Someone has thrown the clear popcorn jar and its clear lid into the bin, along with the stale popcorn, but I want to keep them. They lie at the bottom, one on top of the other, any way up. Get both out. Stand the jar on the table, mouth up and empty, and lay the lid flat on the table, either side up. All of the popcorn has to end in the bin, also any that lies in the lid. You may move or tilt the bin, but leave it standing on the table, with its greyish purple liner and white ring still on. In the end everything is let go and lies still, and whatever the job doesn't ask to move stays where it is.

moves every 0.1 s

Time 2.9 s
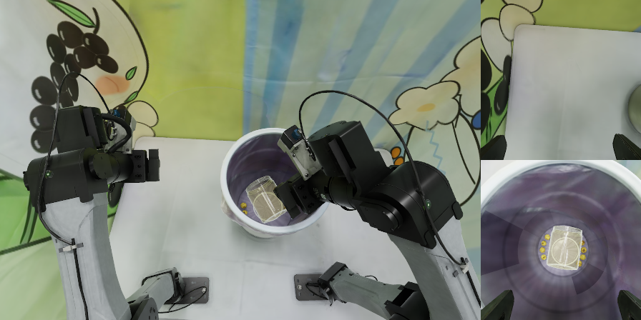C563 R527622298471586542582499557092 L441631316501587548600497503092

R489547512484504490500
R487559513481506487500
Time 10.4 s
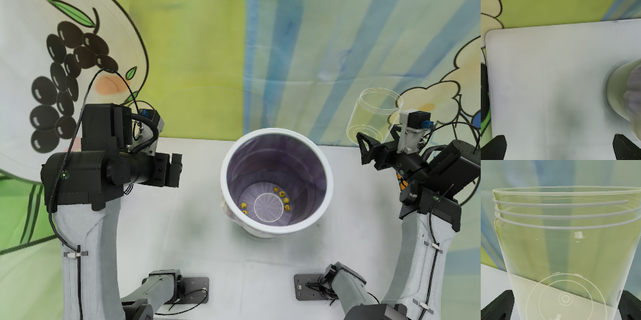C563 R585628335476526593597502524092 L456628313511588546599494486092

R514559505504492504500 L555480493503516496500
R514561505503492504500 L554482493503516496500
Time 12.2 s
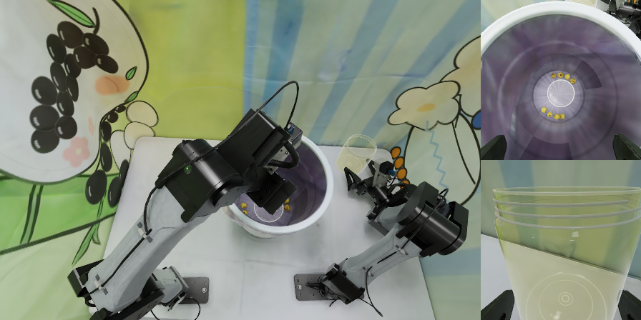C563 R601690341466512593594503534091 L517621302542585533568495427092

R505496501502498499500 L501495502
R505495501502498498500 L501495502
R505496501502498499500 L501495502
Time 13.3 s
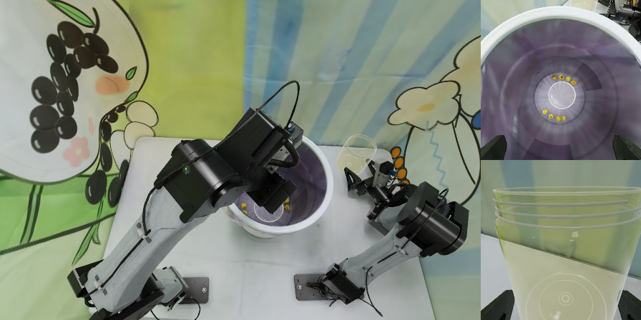C563 R601690341465512593594503535091 L517620302543584534567496426092

R505495501502498498500
R505495502502499498500
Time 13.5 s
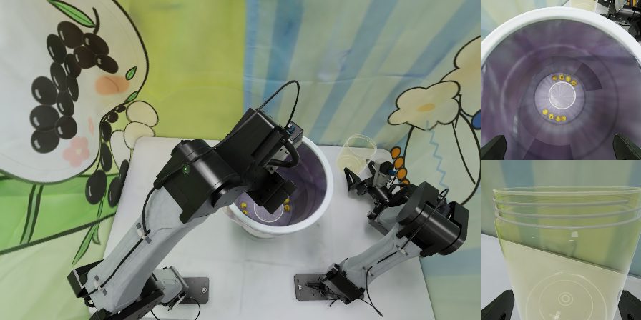C563 R601690341465512593594504535091 L517620302543584535567496426092

R505494502503499498500
R505495502503499498500
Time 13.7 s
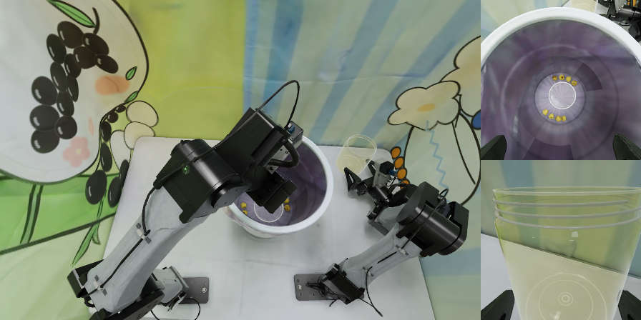C563 R601690341465512593594503535091 L517620302543584535567497426092

R505495502502499498500
R505497501
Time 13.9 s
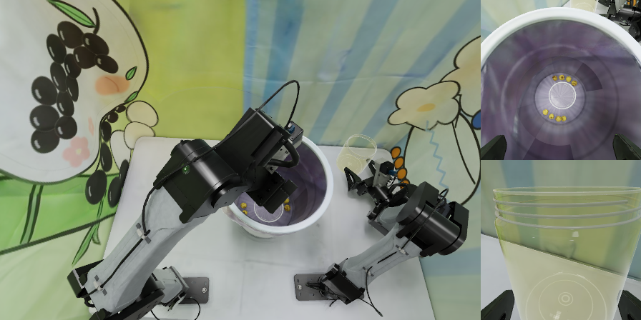C563 R601690341465512593594503535091 L517620302543584535567497426092

R505496501
R505496501502499498500
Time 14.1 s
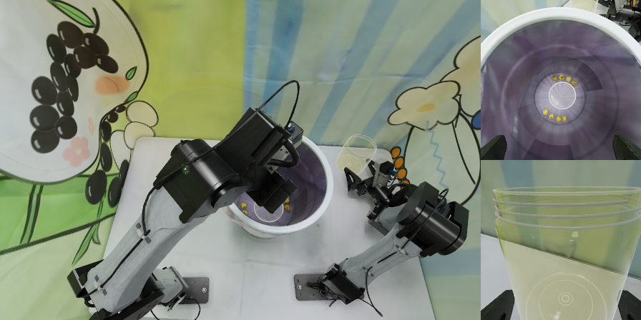C563 R601690341465512593594503535091 L517620302543584535567497426092

R505495502502499498500
R505495502502499498500
R505499501502499498500 L503508502500504503500
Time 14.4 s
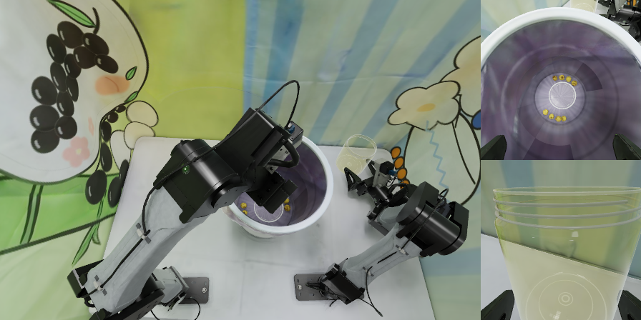C563 R601690341465512593594503535091 L517620302543583535567497426092

R505502501502499498500 L506516505500508505500
R505505501502499498500 L510529508499515508500
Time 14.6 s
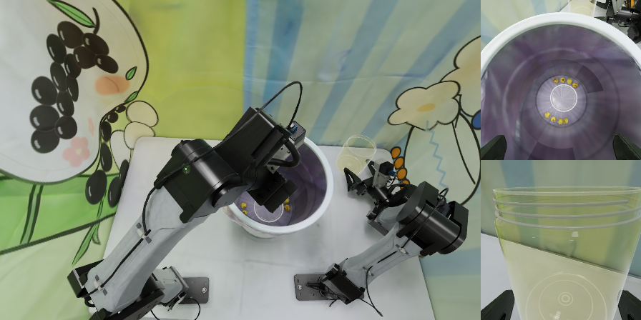C563 R601691341465512593594503535091 L518620303543583535564500423092

R505507501502499498500 L512544510496520512500
R505507502502498498500 L515557512495526515500
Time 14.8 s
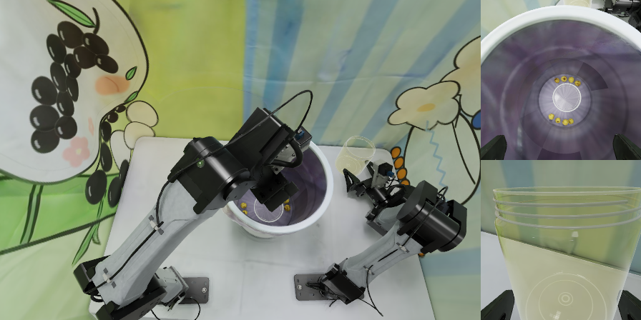C563 R601693341465512593594504535091 L520626305541585532556504417092

R505506502502499498500 L516563514494530515500
R505504502503499498500 L515565510494533514500
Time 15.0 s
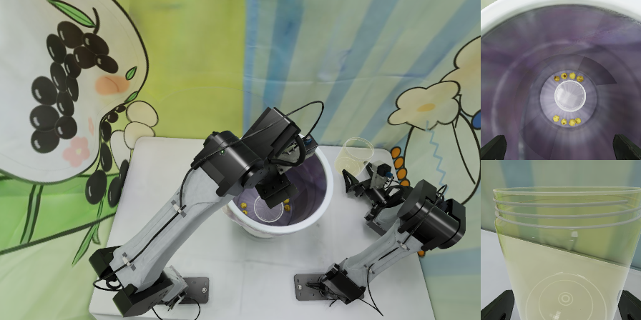C563 R601694341465512593594503535091 L522635308538589525544506410092

R505503502503499498500 L513565507495534513500
R505504502 L509565502496534512500
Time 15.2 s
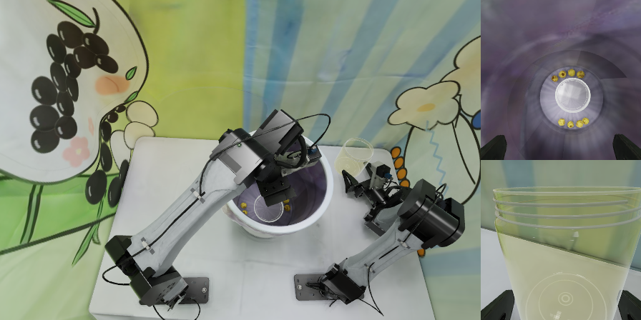C563 R601695341465511593594502535091 L525645310535592518528508404092

R505503502 L505565499496534512500
R505504501 L499567498495532512500
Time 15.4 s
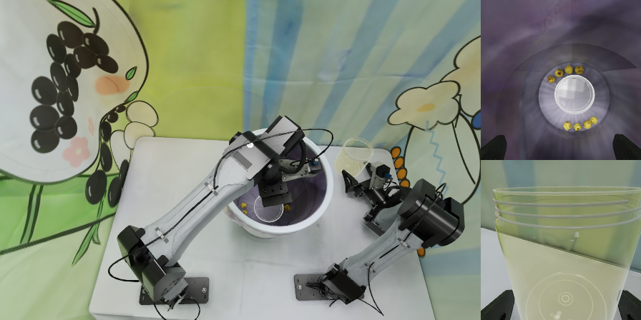C563 R601695341465511593594501535091 L525652310532594514515509402092

R505505501 L495568498495530513500
R505505501 L489568498494526514500
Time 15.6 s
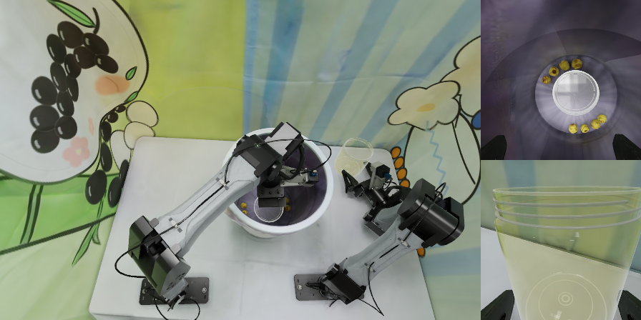C563 R601695341465510593593500536091 L525664310526596508496509401092

R505505501 L486567497494522514500
R505505500 L481563499494518514500
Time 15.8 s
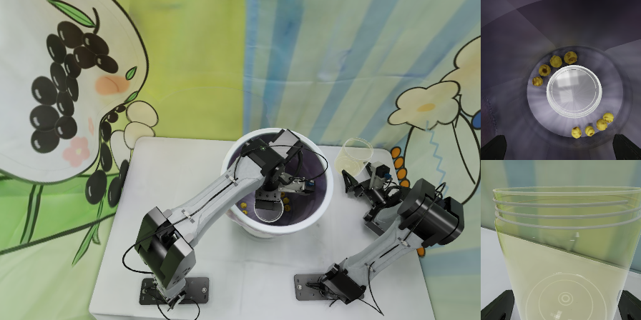C563 R601695341464510593593500536091 L524671310522597504486507401092

R505505500 L477560499494515515500
R505505500 L477552500494511514500
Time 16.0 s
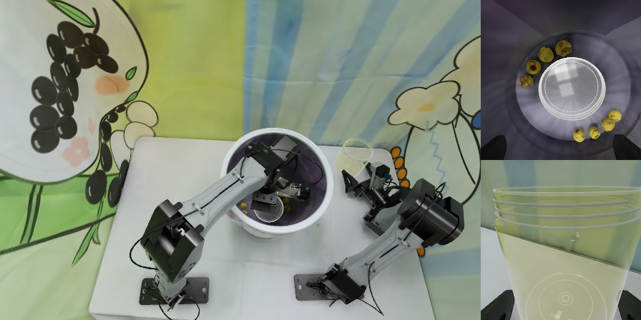C563 R601695341464510593593500536091 L522680310516599501477504403092

R505505500 L479545499495509513500
R505505500 L483530499496505509500
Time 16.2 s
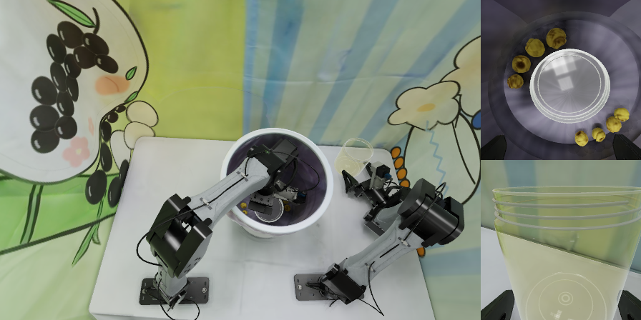C563 R601695341464510593593500536091 L520686311509600499472502404092

R504505500 L487520498496502506500
R503504500 L489513498496500504500
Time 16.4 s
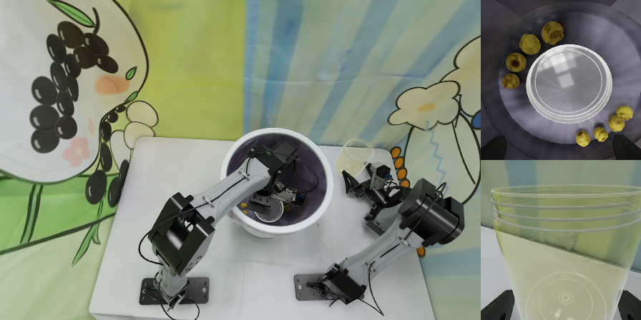C563 R602696341463510592593501537091 L519688311507600499469501405092

R503503500 L490512497496499503500
R502502501 L491512497496499503500
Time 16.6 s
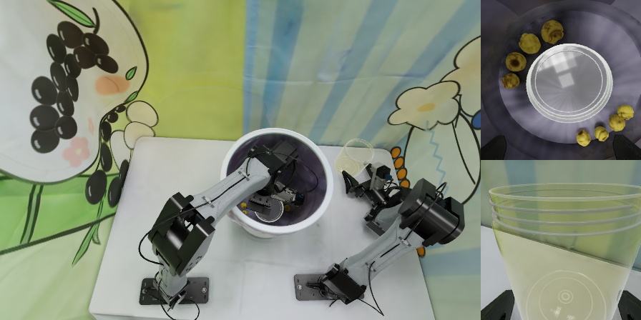C563 R602696341463510592593501537091 L519688311507600499469501405092

R502502501 L491512497496498503500
R502501501 L491512497496498503500
R502501501 L491512496495498502500
R502501501 L492512496495498502500
R502501501 L492512496495498502500
R502501501 L492512496495498502500
R502501501 L492512496495498502500
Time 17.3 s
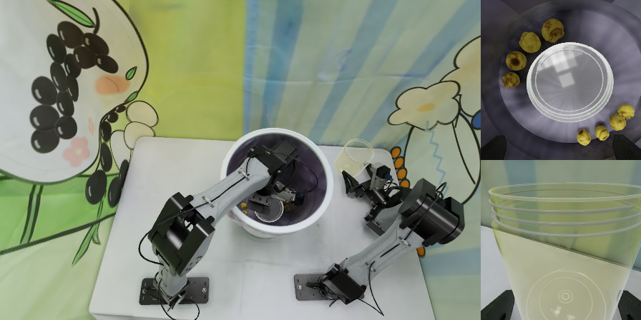C563 R602696341463510592593501537091 L518688311506600499469501405092

R502501501 L492512496495498502500
R502501501 L493510495496499502500
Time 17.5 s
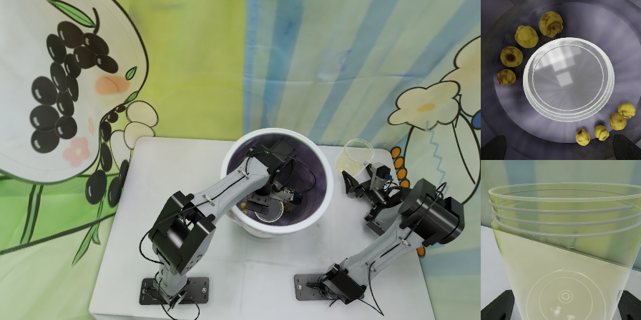C563 R602696341463510592593501537091 L517689311505600498470499405092

R502501501 L497507495497500501500
R502501501 L499503497
